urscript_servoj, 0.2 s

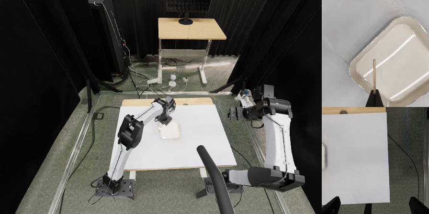R joints -13 77 97 -83 -5 -11, 279 -360 333, 45 -2 -89, -2 -100 0, 95. L joints -36 131 113 -62 1 6, 390 18 94, 13 -11 -99, -68 -74 0, 1. Camera -121 70 924, 62 -3 -79, -2 -100 2
servoj([-0.2235, 1.3526, 1.6917, -1.4479, -0.0827, -0.1877]) # right
rq_move(0) # right
servoj([-0.6342, 2.2936, 1.9701, -1.0801, 0.0177, 0.0994]) # left
rq_move(251) # left

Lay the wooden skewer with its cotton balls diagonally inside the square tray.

servoj([-0.6778, 2.3601, 2.0851, -1.1458, 0.0103, 0.0672]) # left
rq_move(255) # left
